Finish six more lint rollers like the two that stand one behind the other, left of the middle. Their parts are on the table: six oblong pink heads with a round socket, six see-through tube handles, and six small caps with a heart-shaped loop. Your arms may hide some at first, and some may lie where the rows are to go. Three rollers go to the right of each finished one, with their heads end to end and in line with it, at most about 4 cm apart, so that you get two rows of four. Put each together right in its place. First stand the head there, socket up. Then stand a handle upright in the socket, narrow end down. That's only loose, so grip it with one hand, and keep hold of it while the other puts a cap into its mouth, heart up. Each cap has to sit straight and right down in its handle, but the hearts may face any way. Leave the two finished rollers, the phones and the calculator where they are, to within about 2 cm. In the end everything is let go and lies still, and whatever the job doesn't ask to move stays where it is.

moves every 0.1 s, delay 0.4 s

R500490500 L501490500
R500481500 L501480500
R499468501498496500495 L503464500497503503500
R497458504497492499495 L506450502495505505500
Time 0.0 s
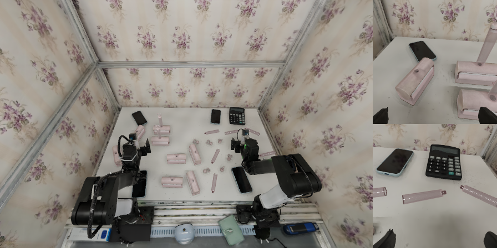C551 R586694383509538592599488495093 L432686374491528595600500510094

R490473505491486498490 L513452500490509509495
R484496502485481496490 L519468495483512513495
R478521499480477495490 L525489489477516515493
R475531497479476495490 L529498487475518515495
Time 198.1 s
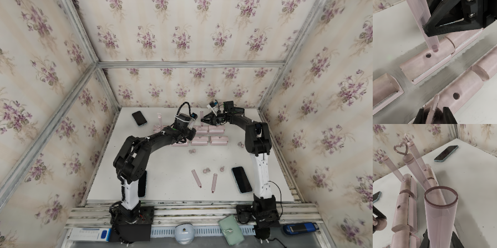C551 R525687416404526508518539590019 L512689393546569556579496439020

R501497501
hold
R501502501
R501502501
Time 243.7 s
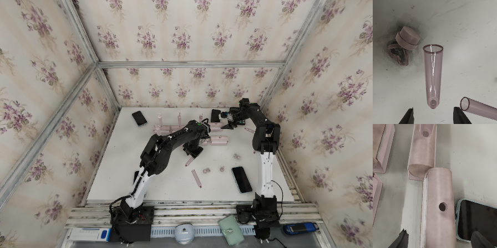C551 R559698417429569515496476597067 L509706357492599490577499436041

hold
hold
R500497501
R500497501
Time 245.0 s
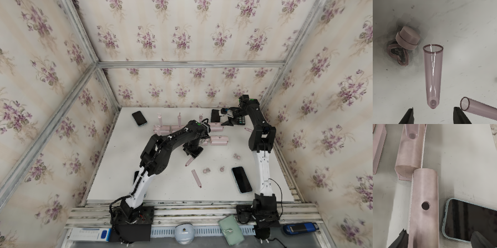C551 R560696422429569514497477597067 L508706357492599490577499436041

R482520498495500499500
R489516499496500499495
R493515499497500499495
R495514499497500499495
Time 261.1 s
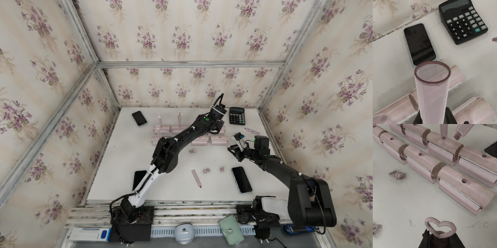C551 R562690365438553558572509569021 L549682405533569565585507448020

R488470516516502515500 L514485513514508490500
R489474513514502513500 L515486508512507491500
R492477509512501511500 L513485506511505492500
R494476506511501509500 L512478506511503491500
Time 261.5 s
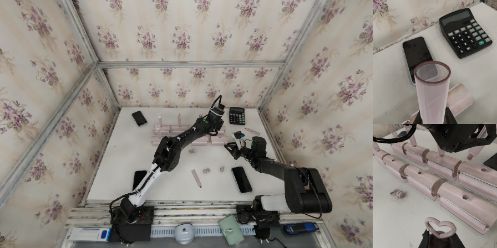C551 R559689370434540563573516566021 L551687413539560570584508447020

R496478504510501507500 L511477506510502492500
R496482501509500505500 L511479504509502493500
R496486500507500504500 L511480504509501493500
R496488499506500503500 L510483504509501493500
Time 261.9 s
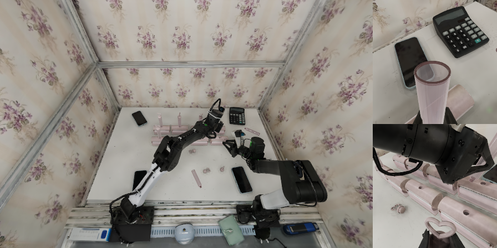C551 R557687373432530567573519566021 L553691413543558569582507443020

R496489498506500503500 L509485504509501494500
R498490499505500502500 L508484504508501494500
R499490501505500501500 L508480504508501494500
R500491502504500500500 L509479504508501494500
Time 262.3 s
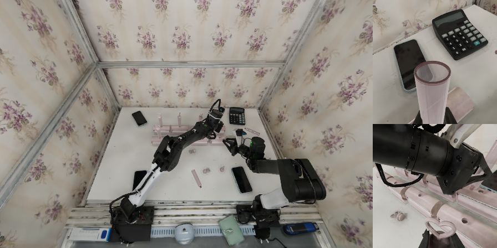C551 R557684374432525569573519566021 L554691413544557570581507442020

R500494502503500500500 L508480504508501494500
R500496501 L508480504508501494500
R500497501 L508481504508501495500
R500498500 L507480503507500495500
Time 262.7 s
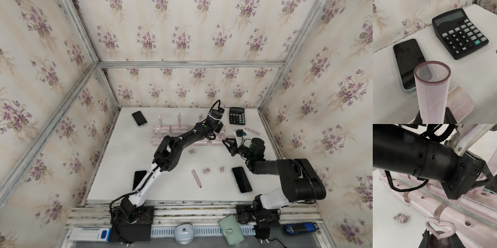C551 R556683374431522569572519567021 L554693413545556570581507442020

L506480503506500495500
L503484502504500496500
L500488502503499498500
L499490502
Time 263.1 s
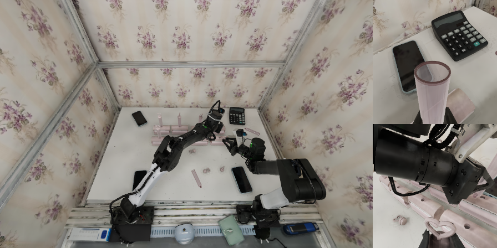C551 R556682374431521569572517567021 L555692414546554571581507442020

L498491502
L499491501
L499492501
L499492500
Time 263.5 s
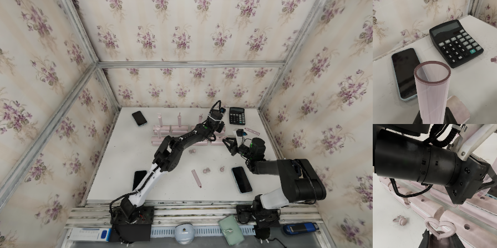C551 R556682374431520569572517567021 L556690414548550572581507442020

L499493500
L500495500
hold
L500503500
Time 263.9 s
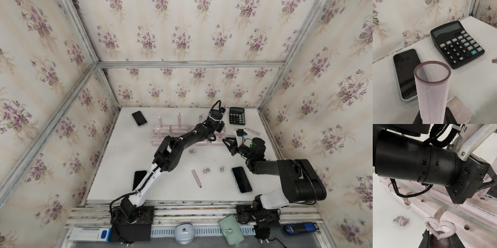C551 R556681374431520569572517567021 L556690414547549573581507442020

L500503500
L500503500
L500503500
L500503500
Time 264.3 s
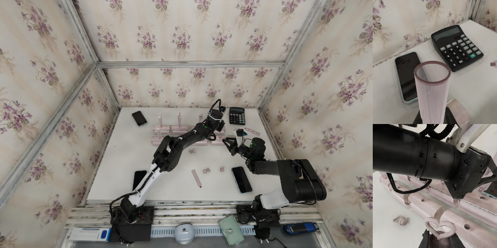C551 R556682374431521569572517567021 L556687415548548574582507443020

L500503500
L500503500
L500502500
L500502500
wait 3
L501505501
L502508501
L502512502
L503516502
L503518502
L502521502
L503523502
L502526502
L501529501
L501530501
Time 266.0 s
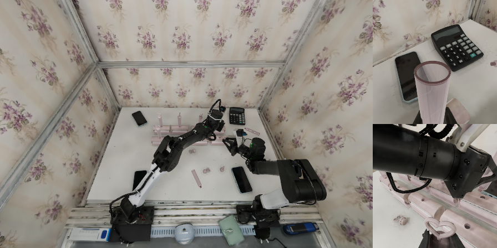C551 R556682374431521569572518567021 L556687415548548574582507443020

L501531500
L500532500497500502500
L501532500498500502500
L501531501498500501500
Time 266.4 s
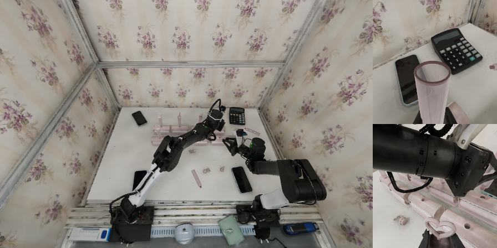C551 R556682374431521569572518567021 L557686415549546574582507443020

L501531501499500501500
L501530501
L501524501499500500500
L502518501
L501516501
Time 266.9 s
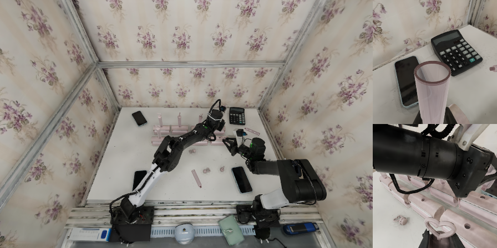C551 R556682374431521569572518567021 L557687415549545575582506443020

L500517500
L499518499501500498500
L499519498503500497500
L497517496505500494500
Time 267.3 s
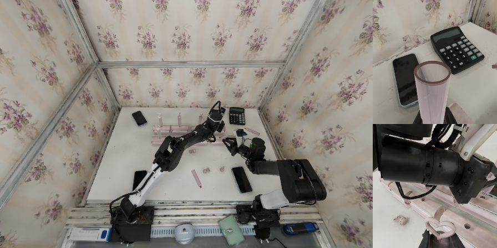C551 R556682374431521569572518567021 L557690416549545575582506443020

L497505497509500491500
L495503495510500490500
L493503493509500490500
L493503492509501490500
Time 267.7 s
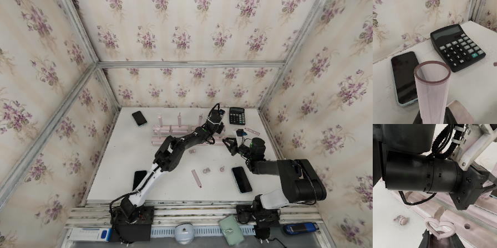C551 R556682374431521569572518567021 L557693416550542576582506443020

L493502492509501491500
L494502493507501492500
L495501495506501494500
L497502496504501496500
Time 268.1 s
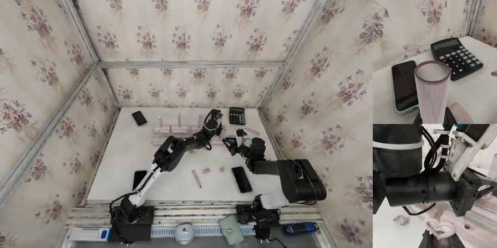C551 R556682374431521569572518567021 L556693415554526580582503443020

L499502498502500497500
L500502499
L499504499
L499505499
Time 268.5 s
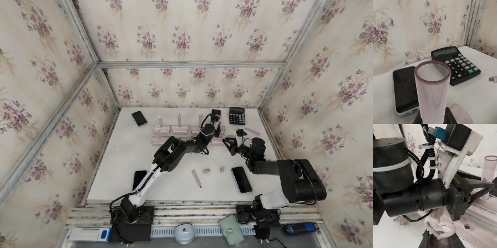C551 R556682374431521569572518567021 L555693413556515582583501444020

L499507499
L500507499
L500507499
L500505499
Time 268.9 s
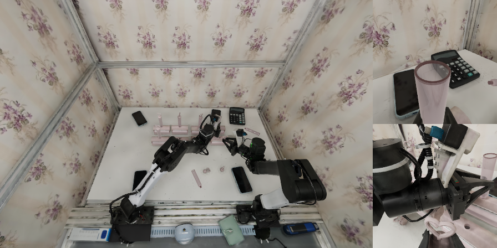C551 R556682374431521569572518567021 L555692413556512582583500444020

hold
hold
hold
R501493506500499501500
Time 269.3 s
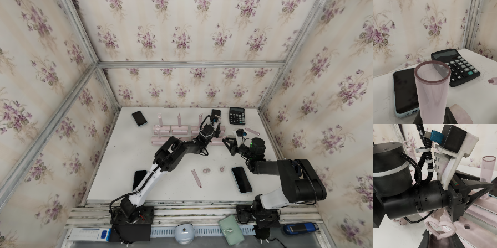C551 R556682374431521569572518567021 L554693413556513582583500444020

R502486512499498501500
R501477519498496502500
R501474520496494503500
R501476520494493503500
R502479518492492503500
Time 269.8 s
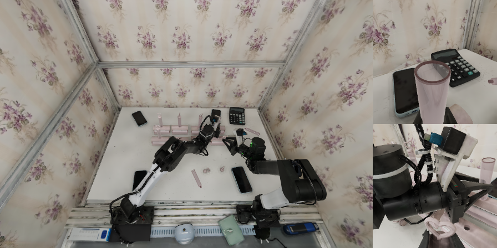C551 R556680375431520569572517567021 L554693413556512582583500444020

R500484517490491503500
R500489516489491503500
R499496516487492503500
R500498516487492503500
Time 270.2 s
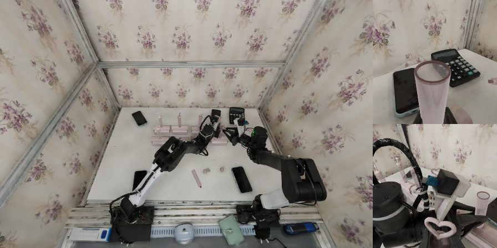C551 R555667383426516566568516572021 L554693413556512582583500444020

R501499519488493503500
R502500521489493503500
R502505523489493503500
R503507524489493503500
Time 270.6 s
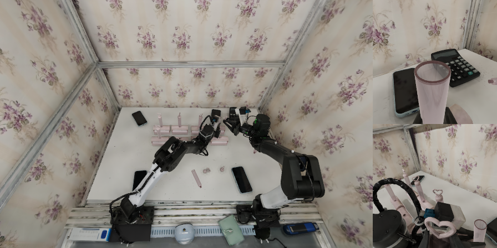C551 R554656390421515559561518577021 L554693413556512582583500444020

R501511526489492503500
R500513527490492503500
R495520526490491504500
R491526524490490504500
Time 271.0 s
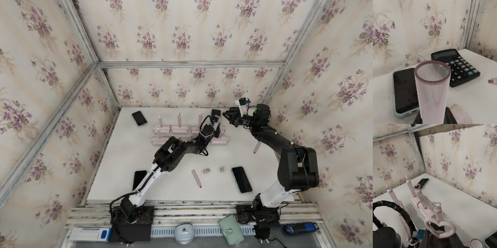C551 R553651398417515553555522580021 L554693413556512582583500444020

R492534517489490504500
R496539511489491504500
R498532503491493503500
R502529500492494503500
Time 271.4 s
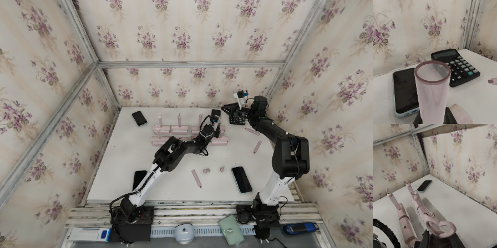C551 R552650408413514546549526584021 L554693413556512582583500444020

R505525500495495503500
R507523500495496503500
R507524500496497502500
R508524500496498502500
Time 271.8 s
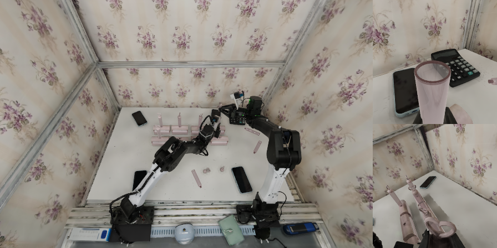C551 R551658412409515539542532585021 L554693413556512582583500444020

R510524500496499501500
R509524500496499501500
R509526499495499501500
R509528499495499501500
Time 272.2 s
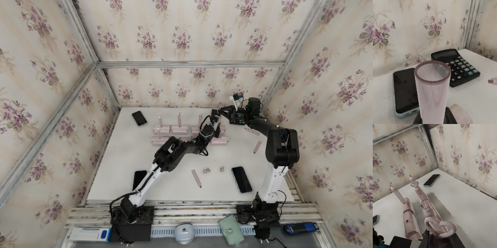C551 R550661412408513536538534586021 L554693413556512582583500444020

R509530499495499501500
R509529498495500501500
R508527498494500501500
R506524497494500500500
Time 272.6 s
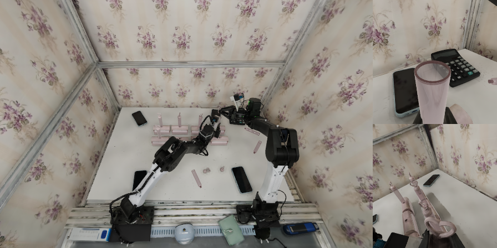C551 R551661412407513535538533587021 L554693413556512582583500444020

R506522498494499500500
R506522498494499501500
R506522498494500501500
R505520498494500501500
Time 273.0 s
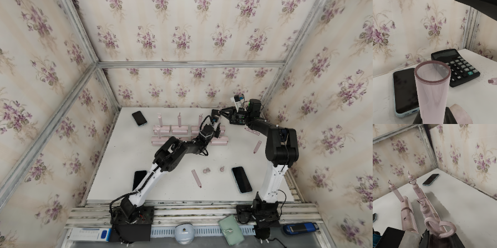C551 R552663412407512536538533587021 L554693413556512582583500444020

R503514498496500500500
R501506498
R500501498
hold
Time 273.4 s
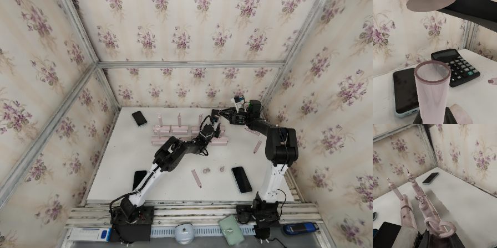C551 R553666412407513535538535586021 L554693413556512582583500444020

hold
hold
hold
hold
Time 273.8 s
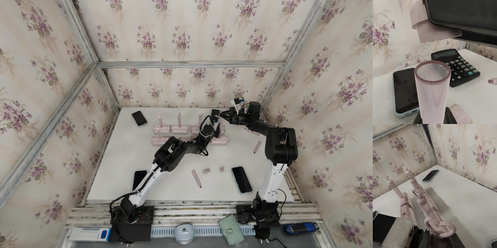C551 R553669412407514535537536585021 L554693413556512582583500444020

hold
hold
R500502501
R501505501
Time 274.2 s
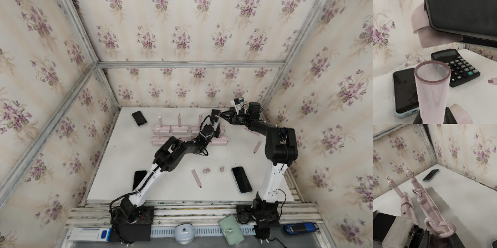C551 R553669412407514535537537585021 L554693413556512582583500444020

R501508501
R501510501
R500510501
R500511502
R500510503
R500509503
R500507503
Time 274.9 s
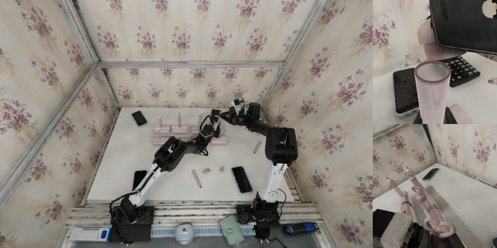C551 R554671411407514535537538585021 L554693413556512582583500444020

R500505502
R500505502
R500506502
R499505502502500500500
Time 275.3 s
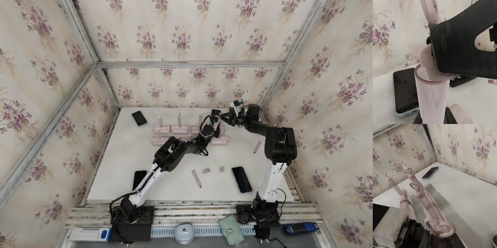C551 R554673411407514534537538585021 L554693413556512582583500444020

R499505503
R500505503502500500500
R500506503
R500505504501501500500
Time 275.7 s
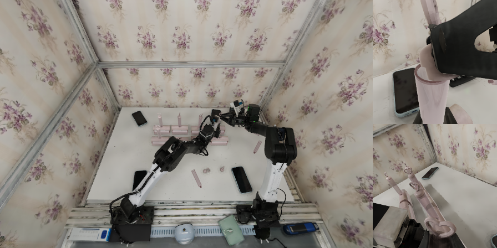C551 R554673411407514535537537585021 L554693413556512582583500444020

R500505505
R500506505500501500500
R500505506500501500500
R500505506
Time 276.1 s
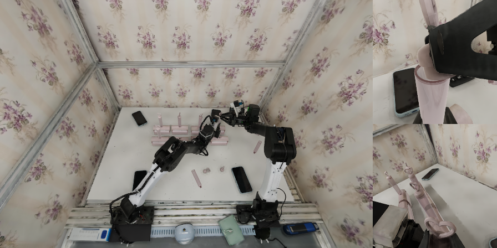C551 R554673412407512534536534587021 L554693413556512582583500444020

R500505506500501500500
R500505506
R500505505
R500505505501502499500
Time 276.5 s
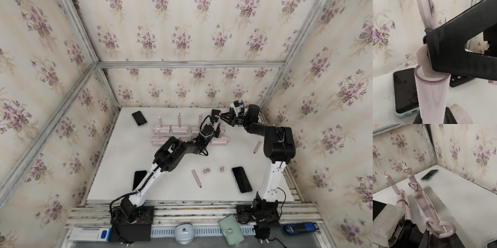C551 R554673413407511534536530588021 L554693413556512582583500444020

R500505504504503499500
R500506503509503499500
R500506502512503499500
R500506502514503499500
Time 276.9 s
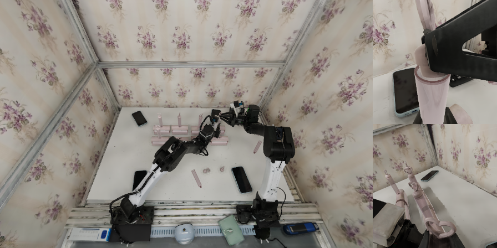C551 R554673413406510534535528589021 L554693413556512582583500444020

R500506501514503499500
R500506501513503499500
R500506502512503500500
R500507502507503500500
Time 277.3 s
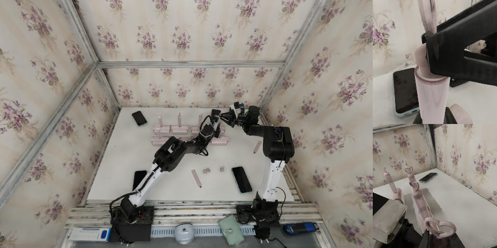C551 R554673412406506535535517592021 L554693413556512582583500444020

R500507503502503500500
R500507503498503500500
R500507503496502501500
R500507503496502501500
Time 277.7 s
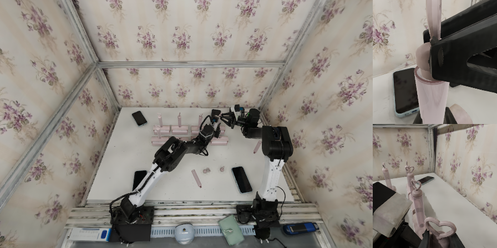C551 R554673411406501535535501594021 L554693413556512582583500444020

R500507503496502501500
R500507503495502501500
R500507503495502500500
R501507503496502500500
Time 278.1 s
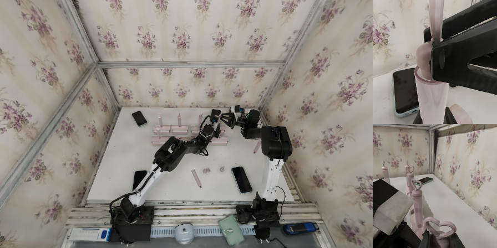C551 R554673411406500535535497593021 L554693413556512582583500444020

R501507503496502500500
R501507503496502500500
R501506503496502500500
R501506503496502500500
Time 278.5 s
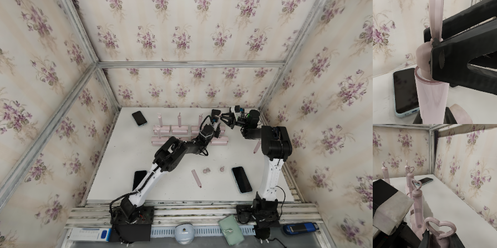C551 R554673411407500535535497593021 L554693413556512582583500444020

R501505503497502500500
R501505502497502500500
R502505503497502500500
R501505503497502500500
R501505503497502500500
R501505503497502500500
R501505503497502500500
R501505503497502500500
R501501502498502500500
R502497502
R502492501500502500500
R501487501501502500500
R501482500502502500500
R501478499503502500500
R501474498505502500500
R501470498507501500500
R501468497508501500500
R500467497509500500500
R501467496509500499500
